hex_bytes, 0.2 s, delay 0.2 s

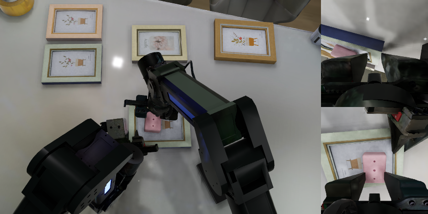R 15 811 275, -12 99 1, -99 -12 4, 35. L -44 829 227, 15 62 77, -96 28 -4, 25. Camera 846, 4 94 35, 100 -4 0

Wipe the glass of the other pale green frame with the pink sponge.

7EE71A7F6812812815B71800800800800800800FFF
